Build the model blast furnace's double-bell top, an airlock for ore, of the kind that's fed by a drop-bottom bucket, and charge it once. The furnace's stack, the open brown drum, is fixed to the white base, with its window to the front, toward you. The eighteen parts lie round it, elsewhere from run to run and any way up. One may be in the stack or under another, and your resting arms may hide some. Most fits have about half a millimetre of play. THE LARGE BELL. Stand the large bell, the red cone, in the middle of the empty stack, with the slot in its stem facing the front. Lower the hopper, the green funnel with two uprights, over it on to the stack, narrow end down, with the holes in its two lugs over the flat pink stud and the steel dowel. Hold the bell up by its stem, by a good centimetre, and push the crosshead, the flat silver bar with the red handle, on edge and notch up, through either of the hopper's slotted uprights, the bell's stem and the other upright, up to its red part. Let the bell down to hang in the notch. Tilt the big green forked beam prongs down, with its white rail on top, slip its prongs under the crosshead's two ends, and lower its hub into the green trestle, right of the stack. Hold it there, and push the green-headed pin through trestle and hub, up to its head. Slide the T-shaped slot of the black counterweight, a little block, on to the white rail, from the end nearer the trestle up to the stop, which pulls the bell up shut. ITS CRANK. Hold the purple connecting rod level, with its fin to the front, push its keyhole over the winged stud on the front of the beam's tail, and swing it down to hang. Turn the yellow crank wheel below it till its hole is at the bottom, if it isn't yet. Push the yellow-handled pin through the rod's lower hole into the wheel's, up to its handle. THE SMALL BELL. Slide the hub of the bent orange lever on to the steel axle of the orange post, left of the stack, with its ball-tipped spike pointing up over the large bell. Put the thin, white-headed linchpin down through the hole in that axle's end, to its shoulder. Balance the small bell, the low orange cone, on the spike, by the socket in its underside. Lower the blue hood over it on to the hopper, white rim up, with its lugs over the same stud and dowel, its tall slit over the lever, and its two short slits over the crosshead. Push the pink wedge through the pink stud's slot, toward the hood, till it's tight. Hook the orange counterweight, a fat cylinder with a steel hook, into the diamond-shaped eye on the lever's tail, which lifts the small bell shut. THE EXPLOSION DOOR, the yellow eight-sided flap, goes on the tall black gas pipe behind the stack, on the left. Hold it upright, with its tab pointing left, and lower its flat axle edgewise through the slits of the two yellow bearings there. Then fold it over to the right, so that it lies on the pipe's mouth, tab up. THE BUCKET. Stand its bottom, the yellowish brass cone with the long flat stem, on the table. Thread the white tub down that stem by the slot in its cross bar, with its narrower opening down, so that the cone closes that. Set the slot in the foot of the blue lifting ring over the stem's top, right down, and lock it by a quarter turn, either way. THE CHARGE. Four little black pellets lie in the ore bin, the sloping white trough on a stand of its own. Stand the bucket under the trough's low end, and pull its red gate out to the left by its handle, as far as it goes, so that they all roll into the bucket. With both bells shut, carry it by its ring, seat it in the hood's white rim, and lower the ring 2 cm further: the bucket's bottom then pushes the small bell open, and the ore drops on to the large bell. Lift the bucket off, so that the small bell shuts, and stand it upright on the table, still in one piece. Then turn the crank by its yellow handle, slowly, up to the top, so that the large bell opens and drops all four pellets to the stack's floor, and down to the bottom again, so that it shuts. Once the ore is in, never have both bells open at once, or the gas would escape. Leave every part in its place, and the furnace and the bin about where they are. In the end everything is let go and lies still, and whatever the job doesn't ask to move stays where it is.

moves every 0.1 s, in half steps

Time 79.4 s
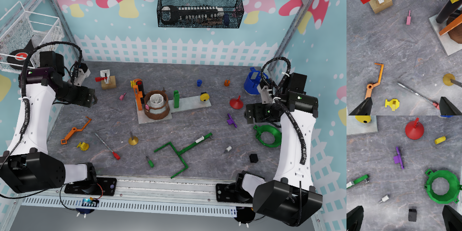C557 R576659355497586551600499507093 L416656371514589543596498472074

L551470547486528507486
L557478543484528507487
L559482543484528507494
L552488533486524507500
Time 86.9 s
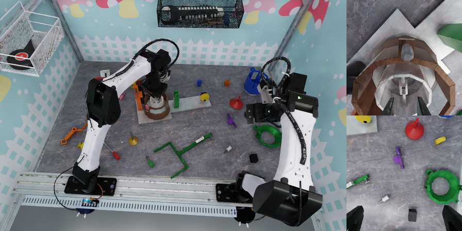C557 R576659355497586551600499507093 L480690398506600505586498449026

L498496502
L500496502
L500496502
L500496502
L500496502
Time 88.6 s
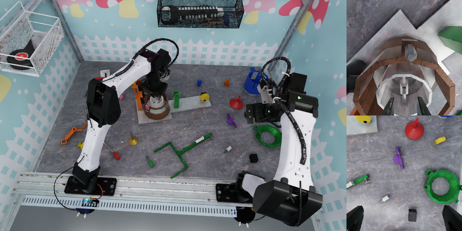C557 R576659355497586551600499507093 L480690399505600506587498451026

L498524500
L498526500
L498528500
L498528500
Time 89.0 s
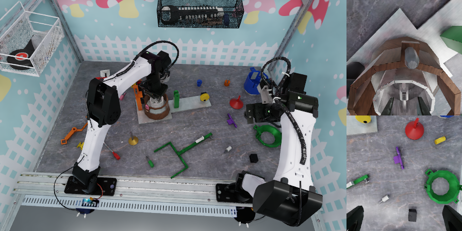C557 R576659355497586551600499507093 L480693399505600506587498451026

L500526502
L500528502
L498522502
L498520500
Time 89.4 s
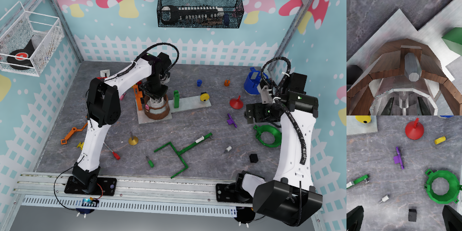C557 R576659355497586551600499507093 L480694399506600506587498451026

L498514500
L496514498
L496514498
L496514498
L496514496
L496514496
L496514496
L496514496
L496514496
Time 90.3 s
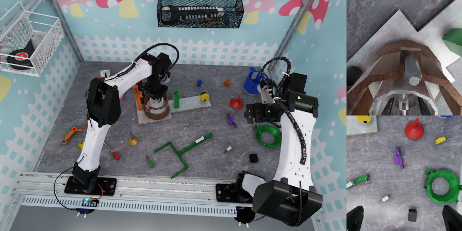C557 R576659355497586551600499507093 L480695399505600506587498451026

L496512498
L498506500
hold
hold
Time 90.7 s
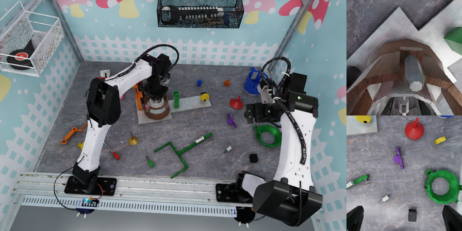C557 R576659355497586551600499507093 L480696399505600506587498451026

hold
L498502500500500498494
L498502500500500498494
L498500500500500498488
L500494502502500498488
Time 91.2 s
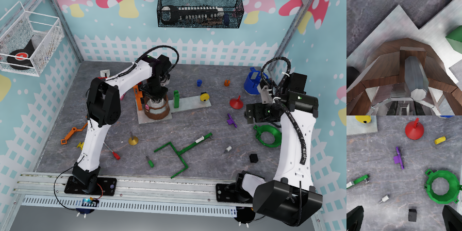C557 R576659355497586551600499507093 L480697399505600505587498451014

L502494502502500498490
L502494500502500498493
L500494500502500498494
L500494500502500498495
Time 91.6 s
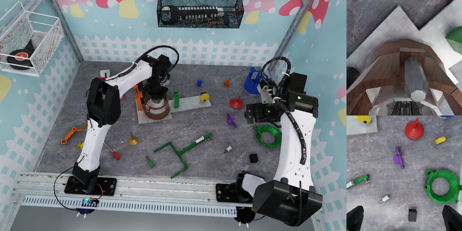C557 R576659355497586551600499507093 L480697399505600506587498451010

L500494500502500498504
L500494500
L500494500
L500494500
L500494500
L500494500
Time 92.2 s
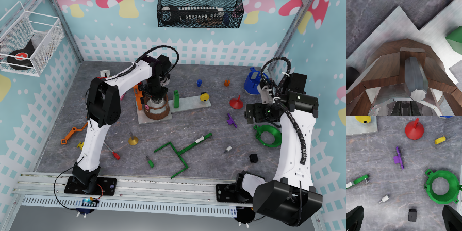C557 R576659355497586551600499507093 L480697399505600506587498451010

L500494500
L500494500
L500494500
L502494500
L502494500
L502494500
L500494500
L502494500
L502476500
L502458500
L502440502
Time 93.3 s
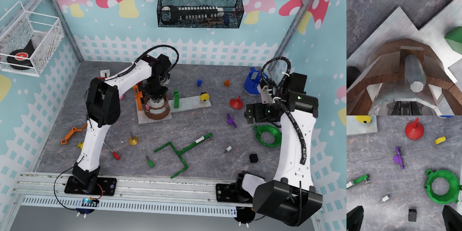C557 R576659355497586551600499507093 L480695399506600507587498451010

L502428502
L500434498
L496442492
L484446469492494504500
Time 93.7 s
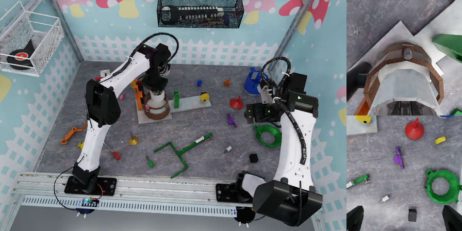C557 R576659355497586551600499508093 L481683400509599511587498451010

L475448445490490507500
L463456422488484507500
L459444412494480504500
L463438418500480500500
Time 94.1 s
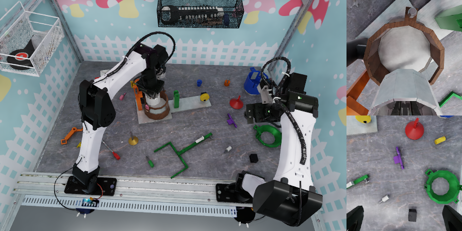C557 R576659355497586551600499508093 L476678390505600505590498457010

L463444422504480500500
L462460426504478502500
L460474428502478502500
L460480430504478502500
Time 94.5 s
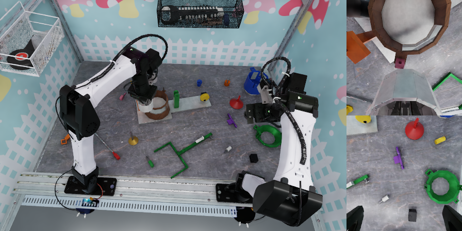C557 R576659355497586551600499507093 L469674376503600504594499465010

L458484432506478500500
L460486434506478500500
L458490434508480500500
L461496440508480502500
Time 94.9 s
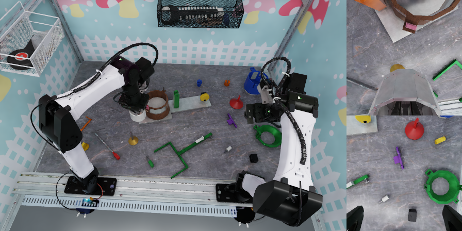C557 R576659355497586551600499507093 L462673364502600505596499474010

L461500444506482502500
L472498464506484502500
L478504473504486502500
L483508479504488502500
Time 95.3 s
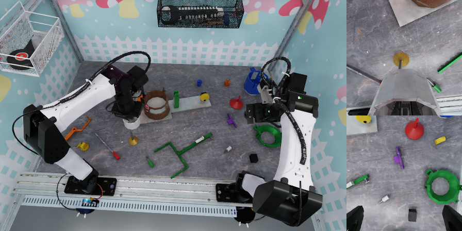C557 R576659355497586551600499507093 L457674356502600505598500480010

L483512479504490502500
L485508483504492502500
L489500491506494500500
L494500496506496500500
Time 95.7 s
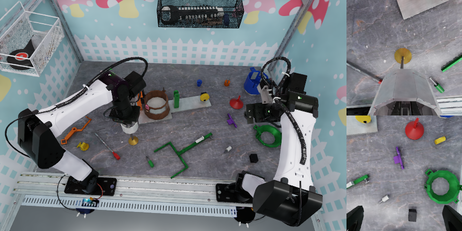C557 R576659355497586551600499507093 L455677353501600506599499483010

L496504498506498502500
L496508498
L496508498
L496504500504496502500
